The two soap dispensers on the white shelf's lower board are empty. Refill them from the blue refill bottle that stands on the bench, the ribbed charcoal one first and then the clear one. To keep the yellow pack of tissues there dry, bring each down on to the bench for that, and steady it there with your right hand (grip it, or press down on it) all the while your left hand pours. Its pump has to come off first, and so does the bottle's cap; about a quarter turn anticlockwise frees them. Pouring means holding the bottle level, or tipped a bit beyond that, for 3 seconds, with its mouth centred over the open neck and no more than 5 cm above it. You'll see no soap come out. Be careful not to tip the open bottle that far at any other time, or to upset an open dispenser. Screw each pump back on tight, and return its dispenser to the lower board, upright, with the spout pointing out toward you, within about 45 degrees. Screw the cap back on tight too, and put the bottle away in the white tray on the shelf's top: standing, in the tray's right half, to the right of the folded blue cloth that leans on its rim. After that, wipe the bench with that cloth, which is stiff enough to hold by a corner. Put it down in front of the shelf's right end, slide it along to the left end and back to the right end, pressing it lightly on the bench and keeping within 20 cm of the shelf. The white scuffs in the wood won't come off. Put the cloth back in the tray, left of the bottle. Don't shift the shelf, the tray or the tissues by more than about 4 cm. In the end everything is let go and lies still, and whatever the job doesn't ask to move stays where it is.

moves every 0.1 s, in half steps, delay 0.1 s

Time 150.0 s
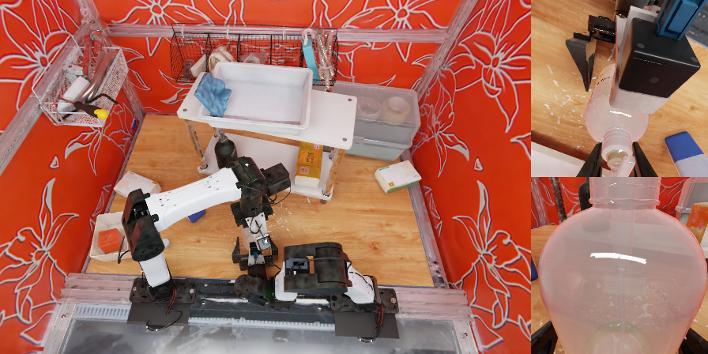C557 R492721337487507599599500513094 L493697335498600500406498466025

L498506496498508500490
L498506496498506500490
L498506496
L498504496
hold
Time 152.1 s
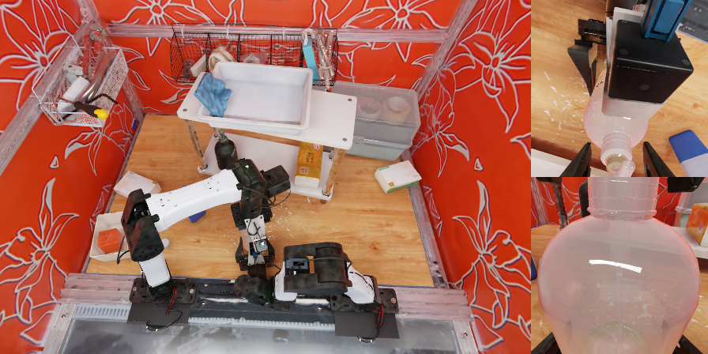C557 R491721337487507599599499513073 L493697335498600500404498471044

L488420497503474488500
L460418498503442482500
L430424499501414478500
R500500500500498498490 L378450495495382482500
R498500500 L348472495489362484500
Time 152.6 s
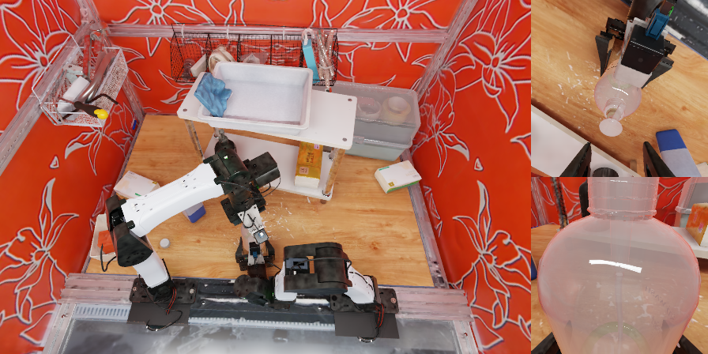C557 R491721337487507599599499513073 L488684335510599504416510447044

R498488506500496494490 L344492493485348489500
R499478512500494492490 L356500494485342487500
R503454526498496492490 L374508496485340489500
R506430536 L386516497486338491500
R508414550 L396518497486340491500
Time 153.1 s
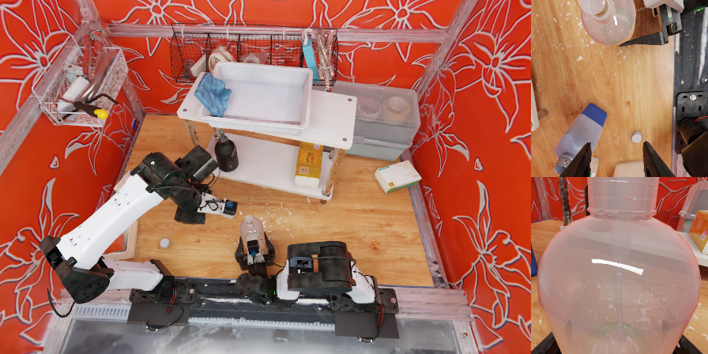C557 R491716339485508599599495515073 L456681334513599510504510401044

R512416554 L400520496488340493500
R515432563500502498490 L400520496488340493500
R517442573500504498490 L400520498490340492500
R520452587500508498490 L398520502490340494500
R516452599500510502490 L398520504492342494500
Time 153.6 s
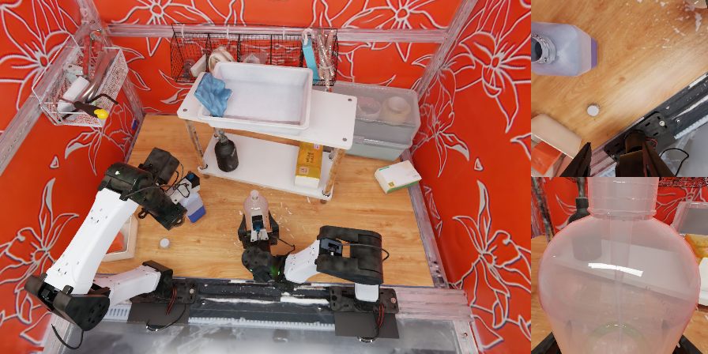C557 R496703352491508599599496510073 L437684334508599513587499451044

R511454606500510506490 L402528512496350494500
R505456608502508508490 L405536520500358496500
R501466606502504506490 L421560528506380500500
R497478606502500506490 L431580535510396502500
R493496606500498502490 L453610526508420504500
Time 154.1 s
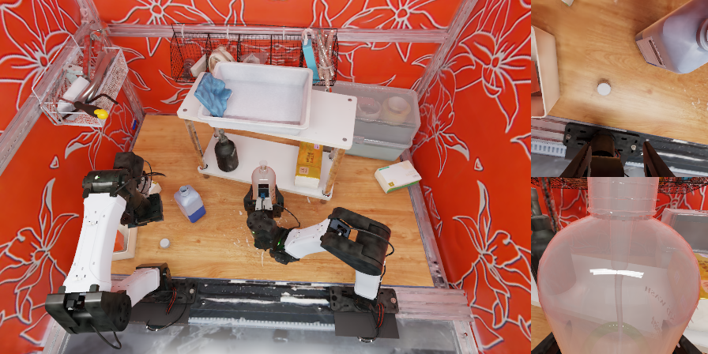C557 R501696371500508600600498500073 L422692335503599512596494529044

R491508605500498500490 L467626519506438506500
R489508605 L478618509502456508500
R491504605502498502490 L482602505500466510500
R492504592504500506490 L482566507500478510500
R496504580504500508490 L484544503500486510500
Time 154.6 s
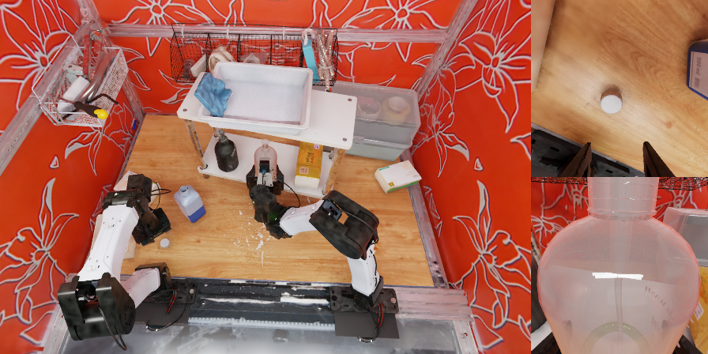C557 R502698392503508600600498497073 L420716333501600506582496557044

R494516556504500506490 L482522505500490510500
R494524540504498506490 L484512503500494510500
R493528526504498506490 L484506503500496510500
R495528520504498504490 L484506501498496510500
R495508516506500508490 L484506499498496510500
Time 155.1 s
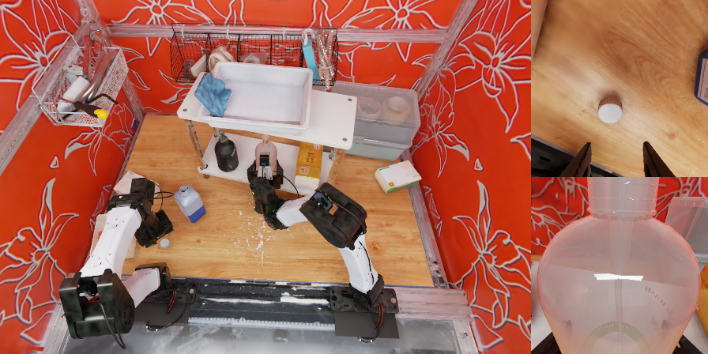C557 R502705400504510599600496496073 L419719334501600507580496560044

R497504514504500506490 L484506499498496510500
R499504512 L486504497498498508500
R499502512 L490502498498498506500
R499502512 L494502498
R499504512
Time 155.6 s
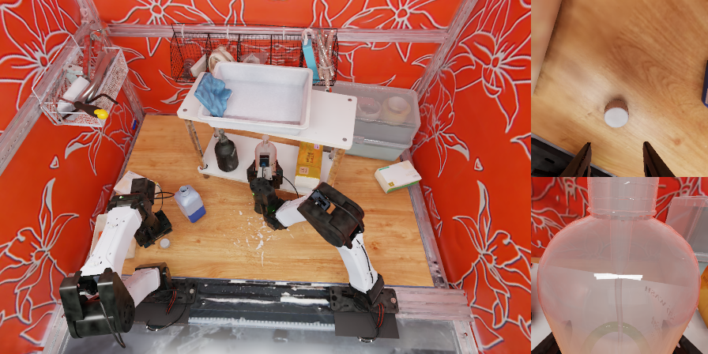C557 R502705400504509600600498496073 L418720334497600506579499561044

R498504510
R498502506
R500502504
hold
hold
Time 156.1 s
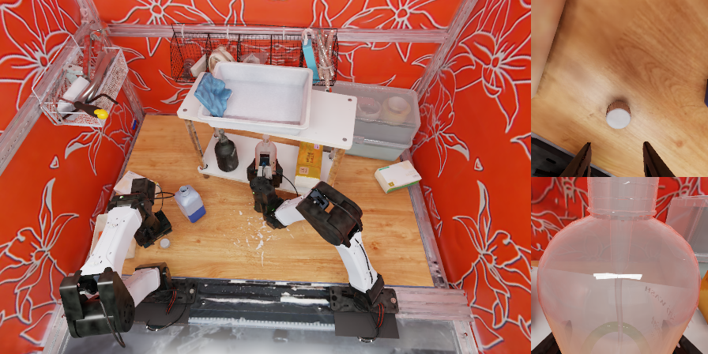C557 R502705402505508600600499495073 L417720333496600506579500562044

hold
hold
hold
R500502500500500498522
R500502500500500498522
R500502500500500500520
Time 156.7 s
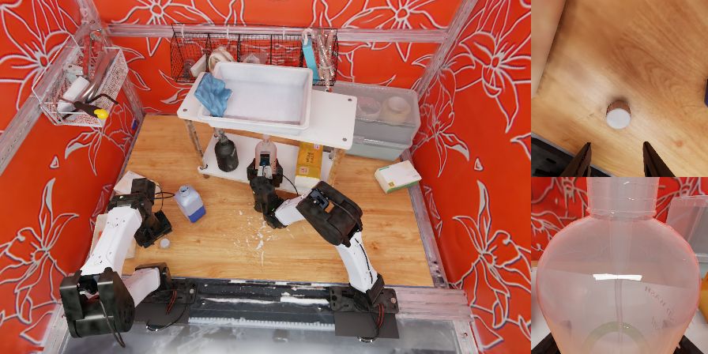C557 R502706402504508600600499496093 L417720333496600506579500562044

hold
R500494498
R500494498
R505492484502504502500 L501510512504502498500
R511488468502508504500 L501520524508504496500
R509488438502508502500 L501538520502502494500
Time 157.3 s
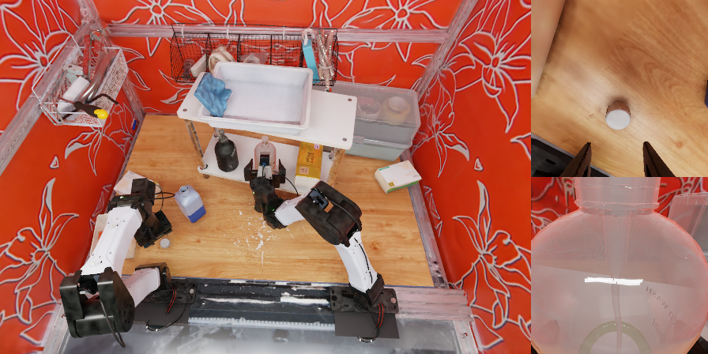C557 R502706402505508600600499495094 L417721334496600506579500561044

R508484414502506502500 L501548514496502492500
R499478394500498504500 L500546510496502492500
R497474390498494506500 L500540510498504494500
R499474378492486506500 L500530508498504494500
R498478368484478501500 L500528502496502496500
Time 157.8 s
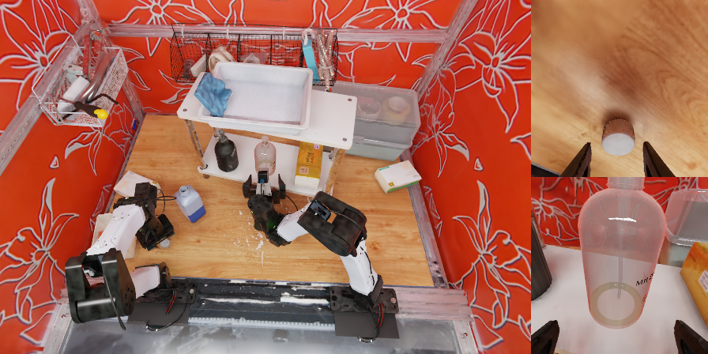C557 R501708384501511599600495499094 L417730334499600501578500562044

R476468365486464503500 L500518500
R452458372490454506500 L502508502
R411476398492444506500 L502502504
R382496419494438502500 L502500504
R359520440496434498500
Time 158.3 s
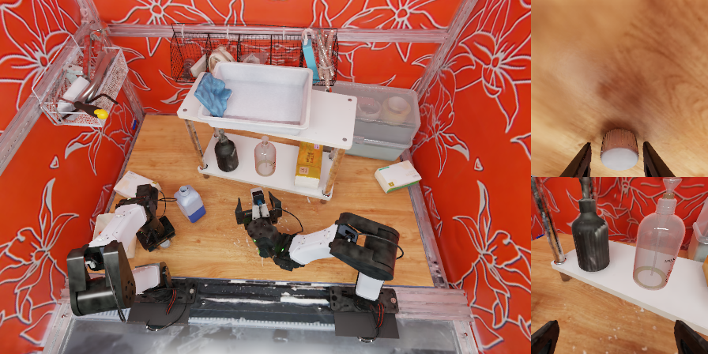C557 R491700360473516595596500527094 L417732333500600499578501562044

R342526449498432496500
R340524455500436498500
R348514459500440500500
R372502466502450504500
R393500471502460504500
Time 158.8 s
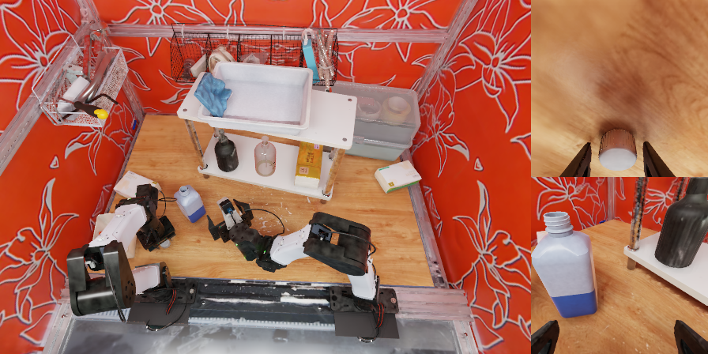C557 R463707354442521579580499560094 L417732334500600499579500562044

R427498477502472504500
R449496482502482504500
R471494485502488502500
R481494489502492502500
R490494490
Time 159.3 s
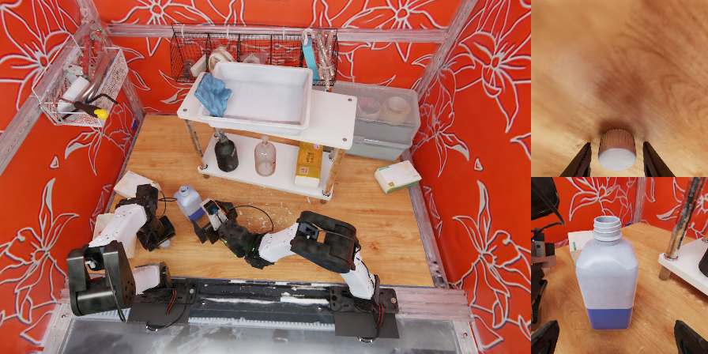C557 R452708352431520570571500570094 L417732334501600499579500561044

R492494490
R492496492
R494494492
R494494492
R494496494
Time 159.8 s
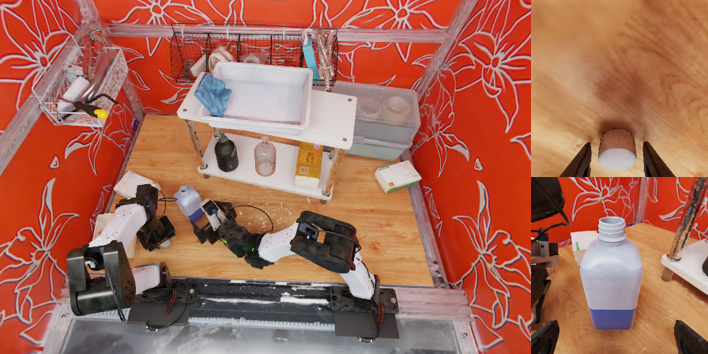C557 R451708352430520569570500571094 L417732334501600499579500561044

R496496496
R498496500
hold
hold
hold
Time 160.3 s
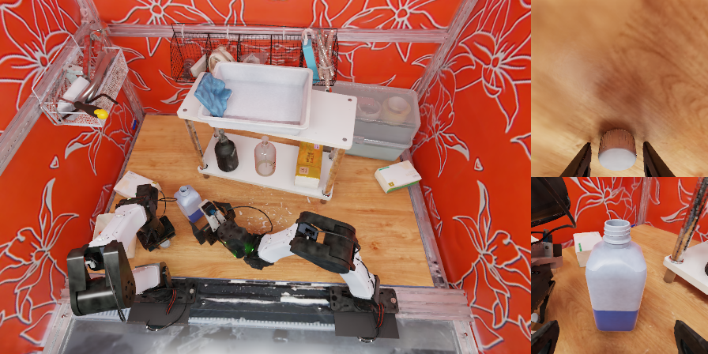C557 R451707351430519569570500572094 L417732334501600499579500561044

hold
L498500500500500500460
L498500500500500500460
L498500500500500500471
L500500502500500500471
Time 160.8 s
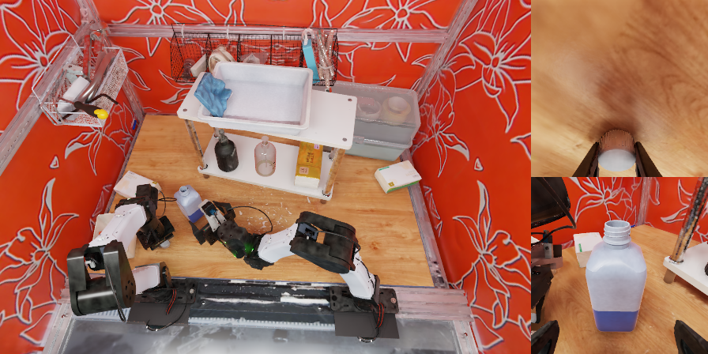C557 R451707351430519569570500572094 L417732334501600499579500562030

L500500502500500500471
R490492506504500506500 L503482480492500498490
R481486513508498510500 L506464460482500497490
R467488525513498511500 L506428462482506497490
R462494536513500513500 L507400472488512497490
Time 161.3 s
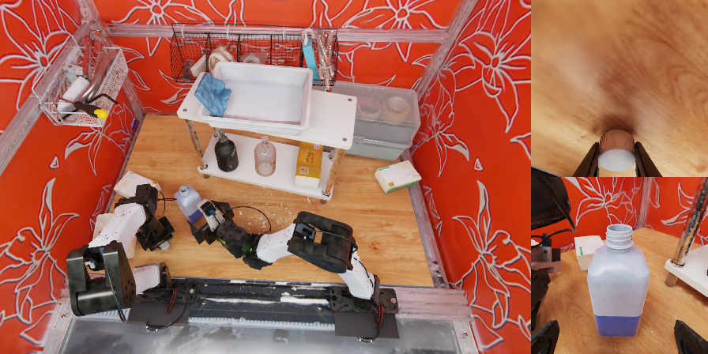C557 R449707351429516569570500572094 L418730332501600495579502561030

R460498542513500511500 L507376482490526496490
R464502548513502511500 L511366479490538496490
R472500541510502510500 L516362491490544496490
R476500535508502510500 L518360501494548498490
R483498525506502506500 L525380521496540498490
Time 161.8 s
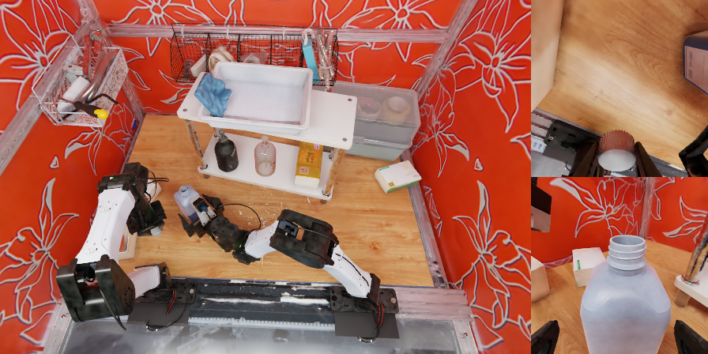C557 R440709359428506570570500572094 L418702336501600498590500544030

R489498521504502504500 L530400535500530500490
R497498516 L540436544498520500490
R501500514 L546460554498510500490
R503504512 L551482558
R502504510 L553490562496498500490
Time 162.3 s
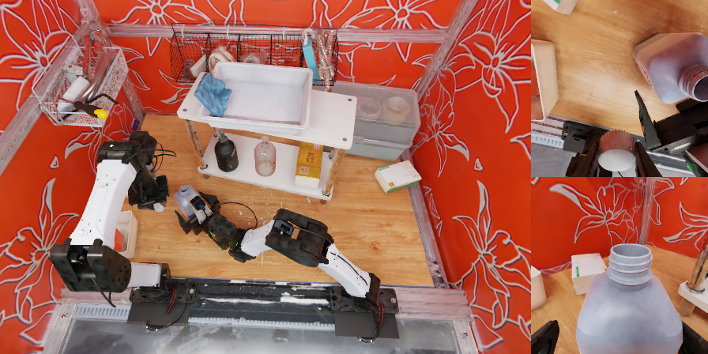C557 R438708360429503570570500571094 L426688349501600500596499528030

R502504510 L553494562
R502504510 L553494564500496500490
R502504508500500500460 L542494554500498500490
R502504506500500500460 L536494546
R502502502500500500460 L521494529
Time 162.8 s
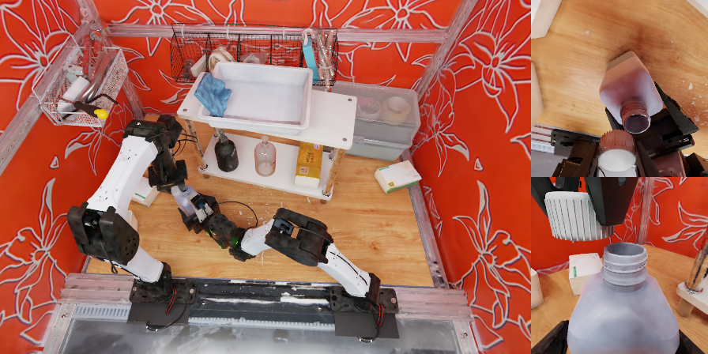C557 R438708362429503570570500571064 L436688361500600498596500526030

R500502498500500500460 L513494513
R500502498500500500460 L506494504
R500502498500500500460 L506494502
L506494502
L506494502
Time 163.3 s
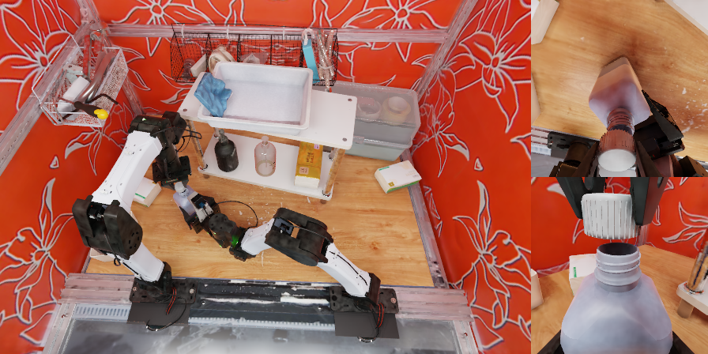C557 R438708362429503570570500572064 L437688362500600498596500527030

L504496502
hold
hold
hold
hold
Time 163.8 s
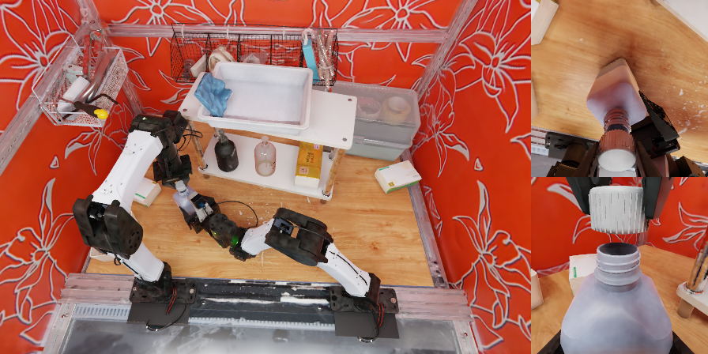C557 R438708362429503570570500572064 L437688363501600499596500528030

hold
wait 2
L502502502502502500490
L502506506504502500490
L504514506
L502524508506500498490
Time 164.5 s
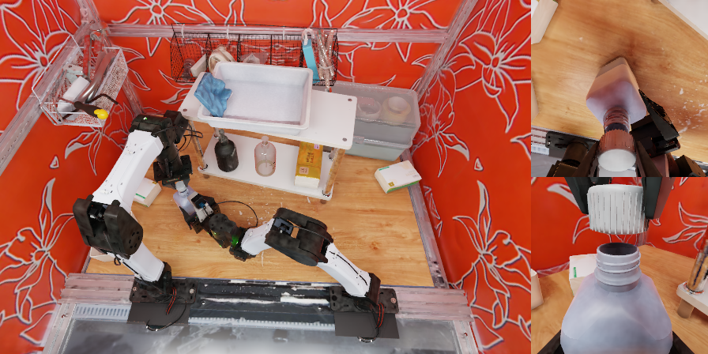C557 R438708362429503570570500572064 L438688363501600499596500528030

L502532502504500500490
L500534498
L502524500506500498490
L500518498
L500514496502502498490
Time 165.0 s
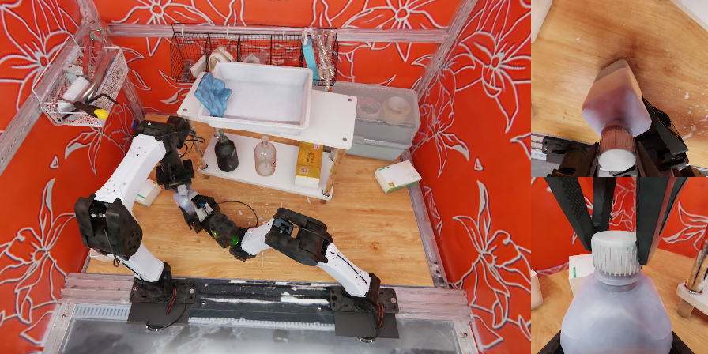C557 R438708362429503570570500571064 L438693363500600498596501528030

L500516496500504500490
L500516494498522500490
L500516494498540500490
L500516496498568500490
L500514494498588500490
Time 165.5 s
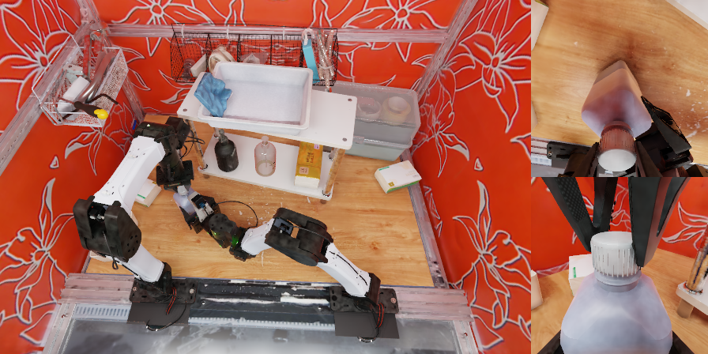C557 R438708362429503570570500571064 L438693363500600499598500518030

L500514494498602500490
L500512496498610500490
L500510496498612500490
L500510496498612500490
L500510496498608500490
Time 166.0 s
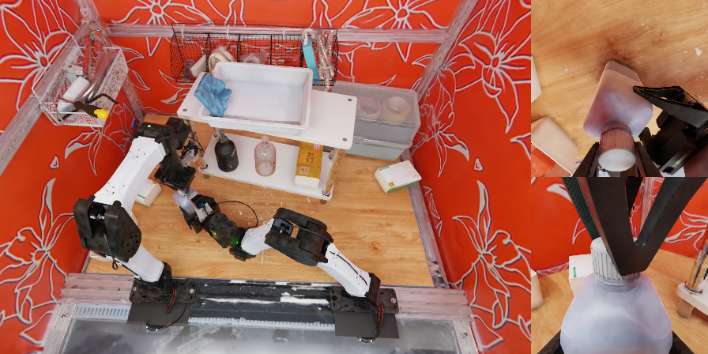C557 R438708362429503570570500571064 L438694363500600499590500456030

L500510496498604500490
L500510496498598500490
L500510494498590500490
L500510496498582500490
L498508496498576500490
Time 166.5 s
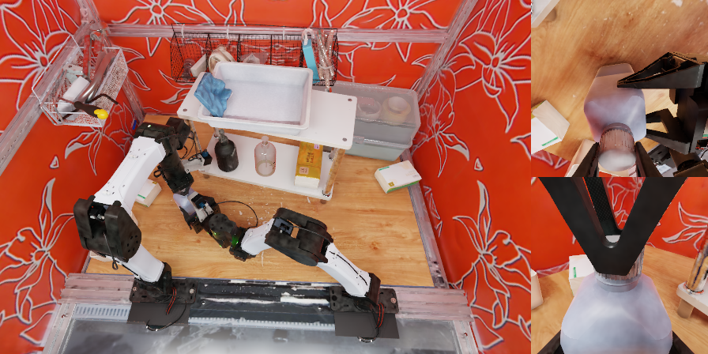C557 R438708362429503570570500571064 L438694362500600499557499418030

L498508496498574500490
L498508496498572500490
L498508496498572500490
L500500500500500500490
R496502496 L500500500500500500490
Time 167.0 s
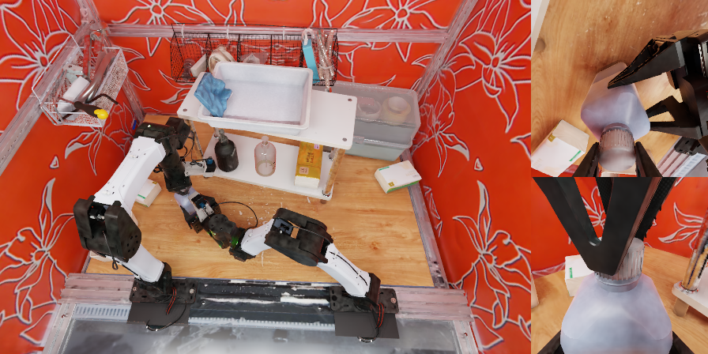C557 R439708362431503572572500569064 L439694363501600499531499405030

R494502494500494500490
R496502494
R498500496
hold
hold
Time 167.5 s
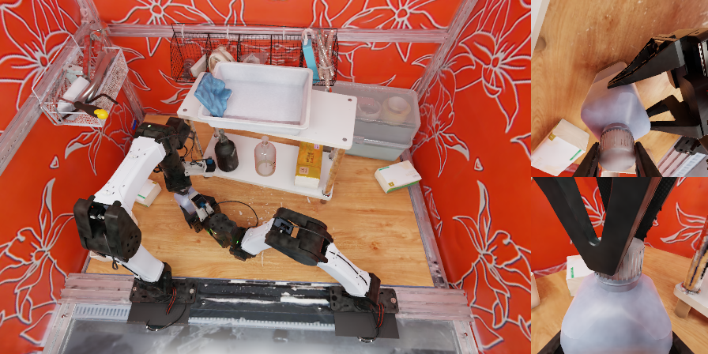C557 R439708362429502571571500571064 L438694363500600499532499405030

L500500500500502500517
L500500500500502500517
L500500500500502500515
hold
hold
hold
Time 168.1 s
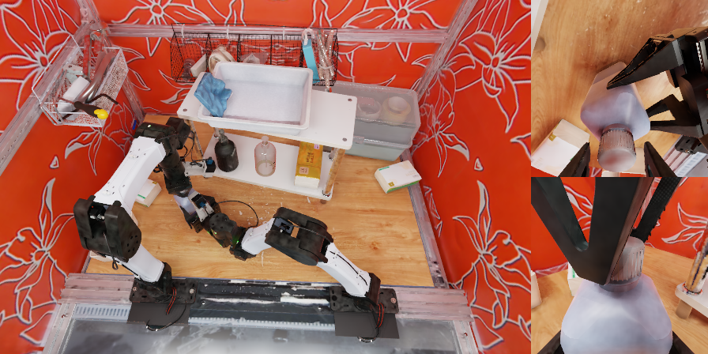C557 R438708362429502570570500571064 L438694363500600499531499405045

L500490496
L500478492502498498500
L502456496512488491500
L506438500519478485500
L500420496527454473500
L496410492532436463500
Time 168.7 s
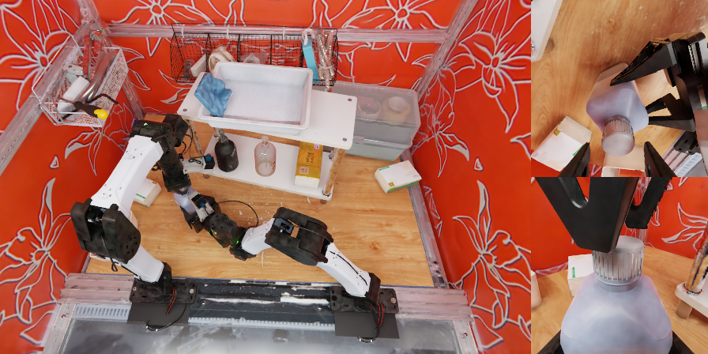C557 R438708362429502570570500571064 L439689363503600504535503406045

R504500500 L481410485534420456500
R506498500498502498490 L477412485534412452500
R516484493 L477414489536412452500
R523472487 L478418493536414452500
R545448484498506494490 L488418503540428454500
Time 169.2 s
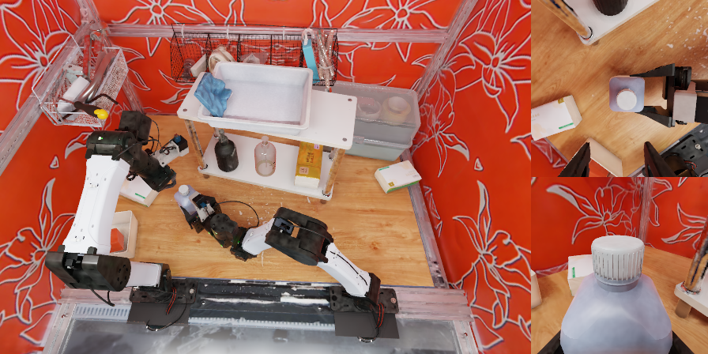C557 R440708361429503570570500571064 L432670359516593534579508439045

R557426481498512494490 L494414510542442458500
R579402482500518496490 L509408520546462464500
R595378486502524502490 L517402529551476470500
R614352489506528508490 L534388537559492477500
R620328493509532514490 L544376542563504481500
